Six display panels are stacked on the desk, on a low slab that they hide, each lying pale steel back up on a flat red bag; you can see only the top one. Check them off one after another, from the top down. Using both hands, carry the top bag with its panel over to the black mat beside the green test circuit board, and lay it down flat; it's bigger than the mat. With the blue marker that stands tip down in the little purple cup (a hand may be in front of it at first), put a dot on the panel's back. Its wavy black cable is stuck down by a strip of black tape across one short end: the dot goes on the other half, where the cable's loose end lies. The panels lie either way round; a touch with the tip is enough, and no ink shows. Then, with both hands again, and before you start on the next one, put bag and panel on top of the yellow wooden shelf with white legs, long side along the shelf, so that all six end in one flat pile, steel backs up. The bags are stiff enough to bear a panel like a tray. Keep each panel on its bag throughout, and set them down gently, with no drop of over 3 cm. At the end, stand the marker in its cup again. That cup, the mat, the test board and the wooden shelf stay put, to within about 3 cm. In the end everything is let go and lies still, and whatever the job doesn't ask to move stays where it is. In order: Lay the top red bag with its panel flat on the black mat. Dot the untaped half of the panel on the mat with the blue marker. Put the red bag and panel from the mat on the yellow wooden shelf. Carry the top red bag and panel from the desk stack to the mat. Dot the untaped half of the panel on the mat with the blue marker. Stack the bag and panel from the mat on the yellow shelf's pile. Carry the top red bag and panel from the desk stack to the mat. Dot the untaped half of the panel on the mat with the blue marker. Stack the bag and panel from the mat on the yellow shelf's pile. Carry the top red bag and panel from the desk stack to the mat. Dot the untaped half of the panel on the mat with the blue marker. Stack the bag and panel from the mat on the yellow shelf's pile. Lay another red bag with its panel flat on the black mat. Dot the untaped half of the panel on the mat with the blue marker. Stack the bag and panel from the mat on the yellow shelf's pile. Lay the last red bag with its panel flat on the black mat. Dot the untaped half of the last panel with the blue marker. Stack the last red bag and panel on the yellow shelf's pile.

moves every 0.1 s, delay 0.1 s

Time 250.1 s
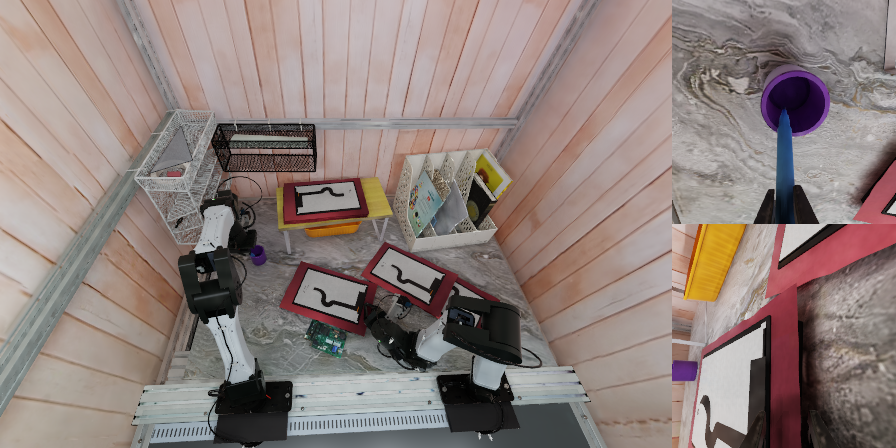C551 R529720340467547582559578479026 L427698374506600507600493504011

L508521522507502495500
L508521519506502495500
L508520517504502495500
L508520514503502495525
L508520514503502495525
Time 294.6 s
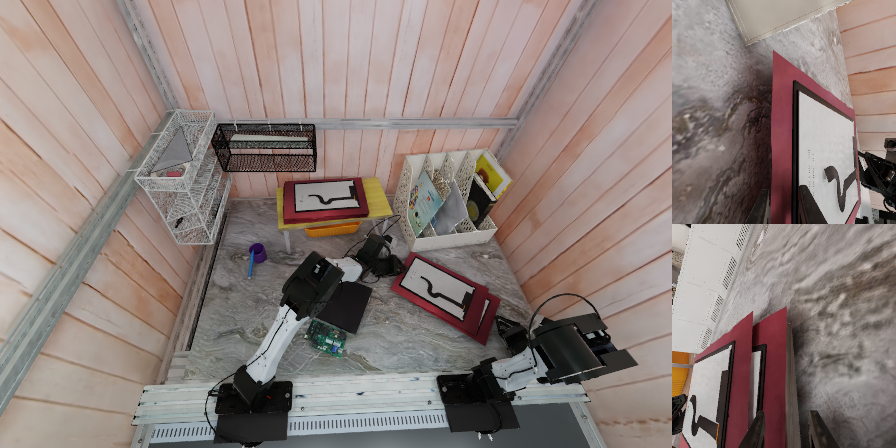C551 R634718330491546588552578465027 L565717372587548511549417473018

L509483497505499506500
L514488496505499504500
L520491494505500503500
L524494491504500502500
L526494489504501501500
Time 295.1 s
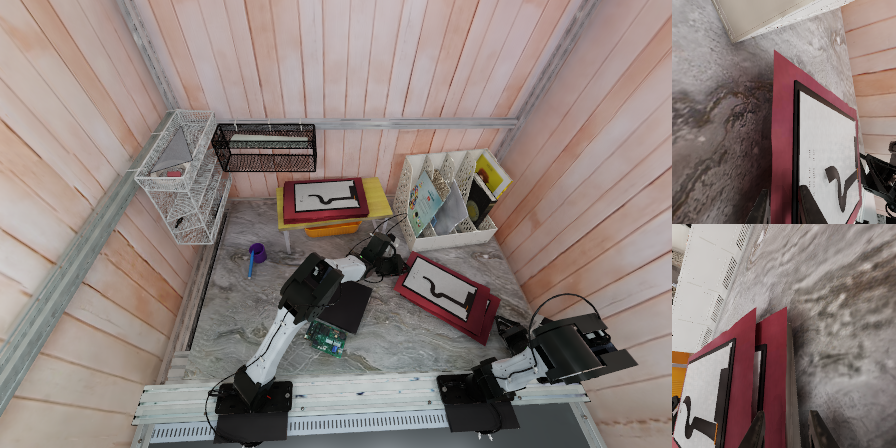C551 R634718330491546588552578465027 L568714370584553513554421473018

L521496491503501500500
L520498492
L520498491
L522498490
L519499493
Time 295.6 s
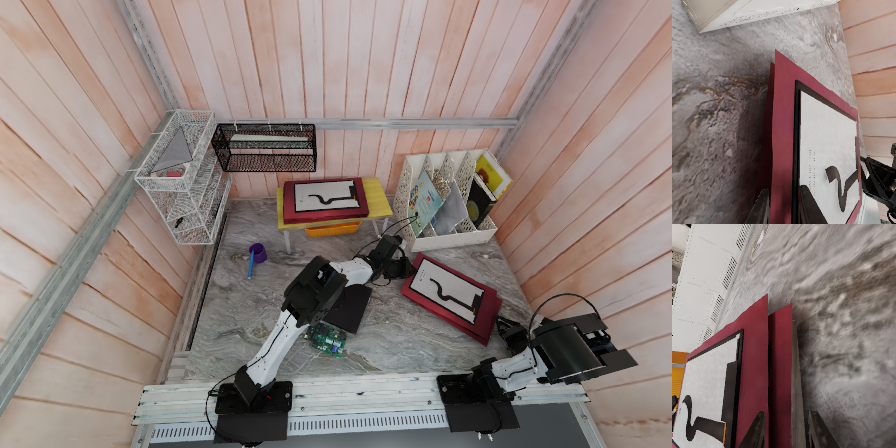C551 R634718330491546588552578465027 L572713367583554515556422472018

L516501494
L515502495501502498500
L516502494501502498500
L518502493502503498500
L518503493502503498500
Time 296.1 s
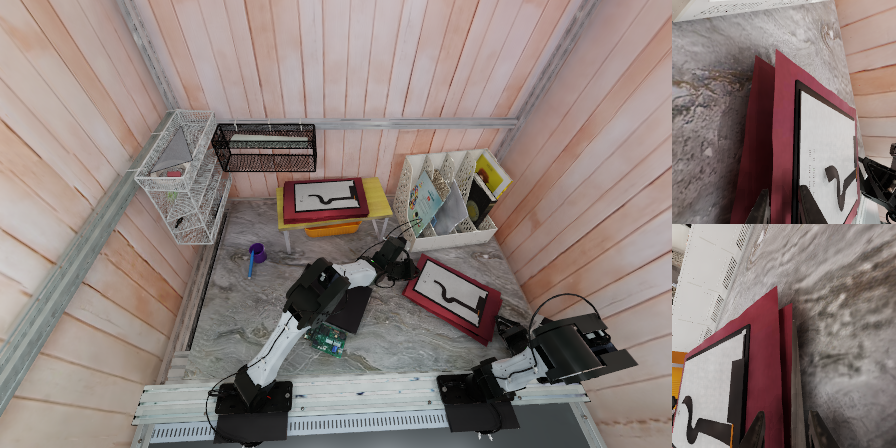C551 R634718330491546588552578465027 L575712366583554515556422471018

L515504494501503498500
L513505496501503498500
L511506497501503498500
L511506498501503498500
L511506498501503498500
L511506498501503498500
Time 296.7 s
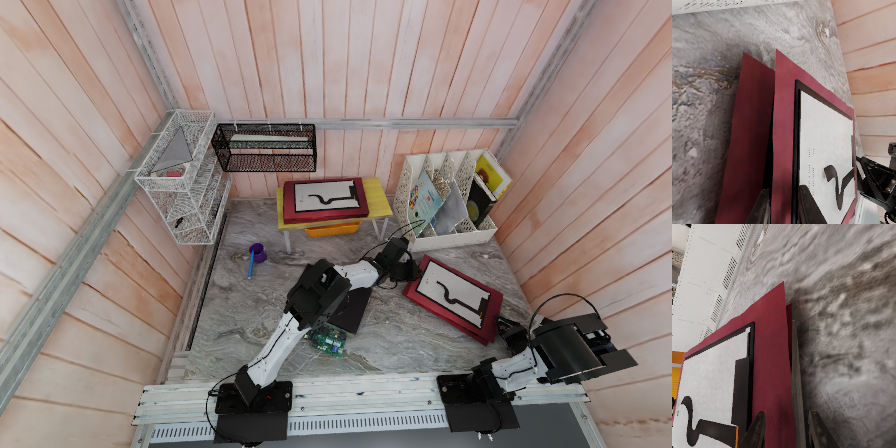C551 R634718330491546588552578465027 L576711365583553515555422471018

L509505497501503499500
L506504497
L504503497
L502502498
L501502498
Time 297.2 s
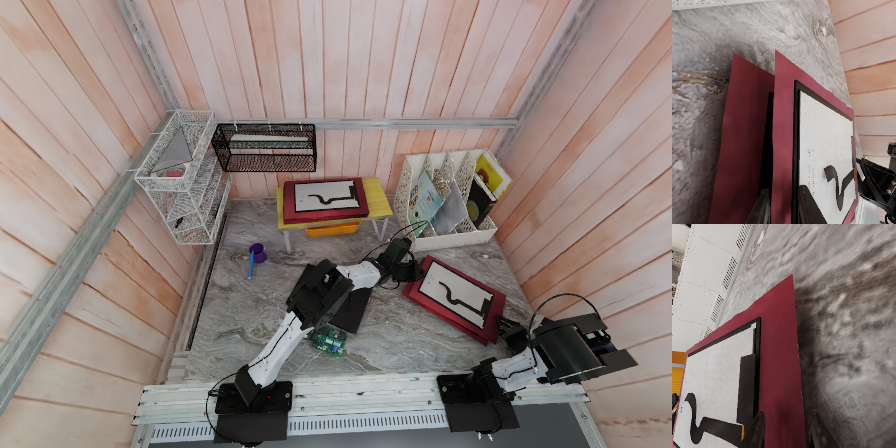C551 R634718330491546588552578465027 L578712365584552514554421470018

L500502498
L500502498
L500502498
L500502498
L500501498
L500501498
L500501498
L500501498
L500501498
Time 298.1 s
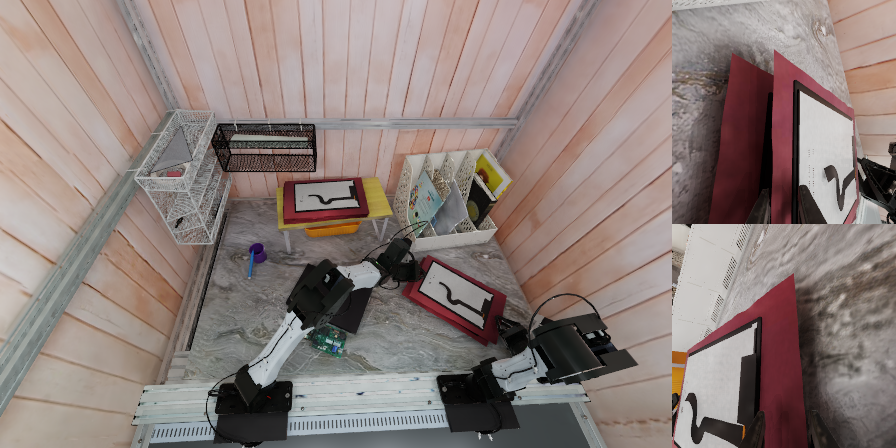C551 R634718330491546588552578465027 L579712365584552514554422469018

R501501502 L501502498
R501501503500498500500 L501502498
R501502504 L502502497
R502502504500497500500 L502503497
R500503504500496501500 L502503498
R499504505500496501500 L502503498
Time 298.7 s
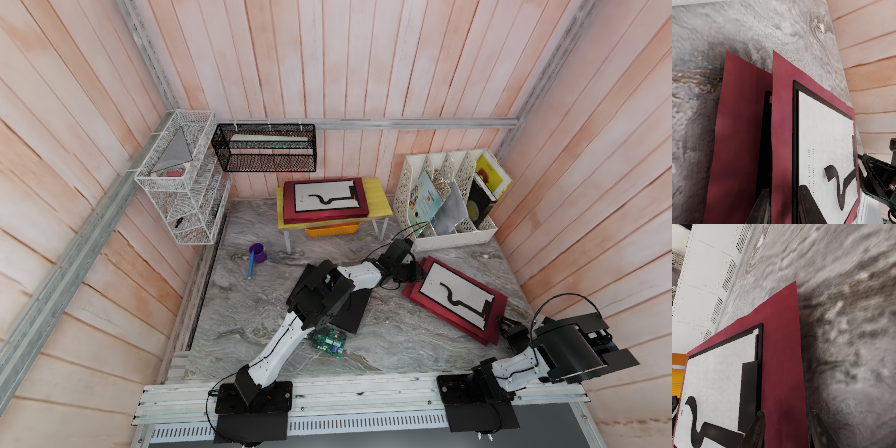C551 R636718331491546588553577465027 L579713364584552514553422467018

R498503504500497501500 L501502499
R496503503500497501500
R496503502 L499502501
R496503502
R496502502 L499502501
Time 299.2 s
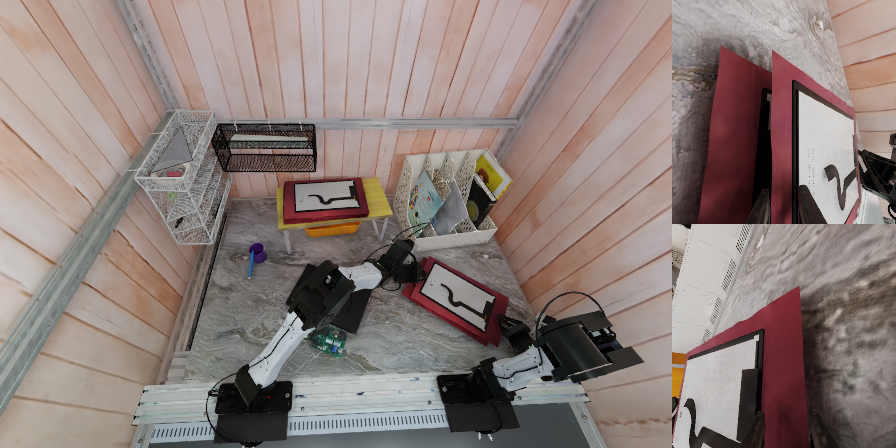C551 R636719331490546588554577466027 L580713364584552513553422467018

R496502502
R497502501500499501495
R498501501500499501495
R497500501500499501494
R497499501500499501494
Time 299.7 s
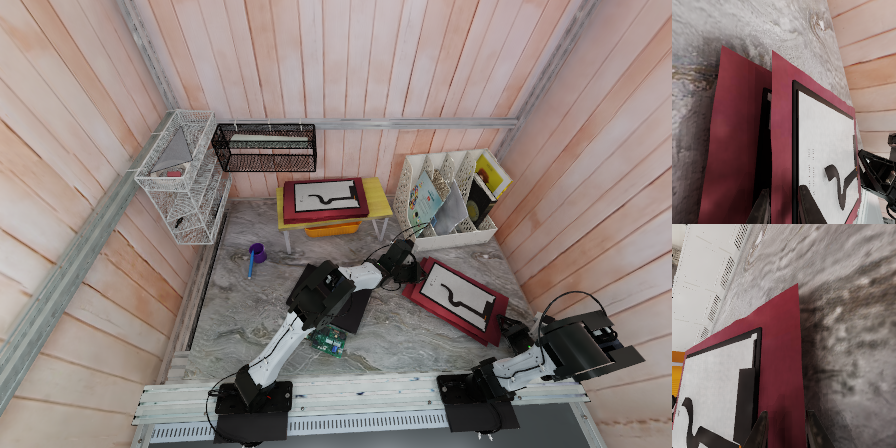C551 R636719331489547588554577466021 L580713364584552513553422468018

R496499501501499501494
R496499501501499502494
R496499501501499502495
R496499501501499502495
R496499500501500502507
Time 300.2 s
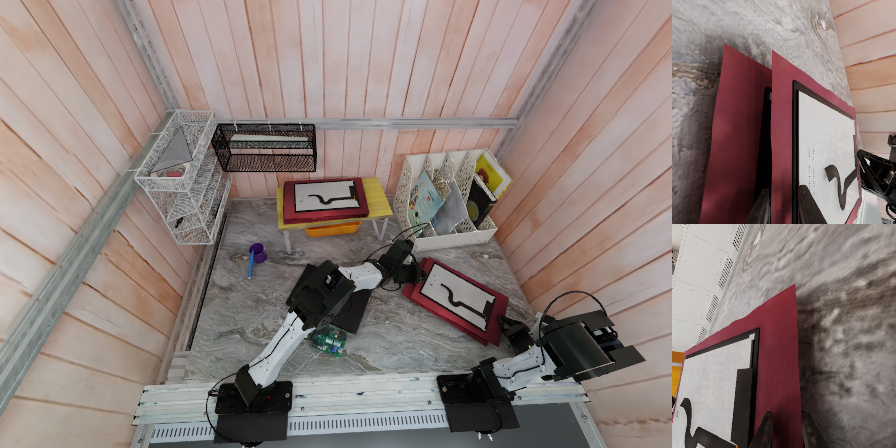C551 R636719331489547588554577466017 L580713364584552513553422469018

R496499500
R496499500
R496499500
R496499500
R496499500
R496499500
R496499500
R496499500
R496499500
R497499500
